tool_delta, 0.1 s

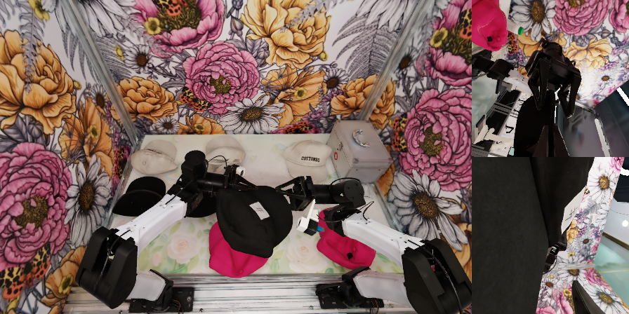R 111 557 340, -99 -15 -7, 15 -99 -6, 47. L 47 568 363, 98 2 -17, 10 -90 42, 5. Camera 866, -1 76 65, 100 1 0

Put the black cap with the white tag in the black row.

R494503464499483499501 L495507493498499506495
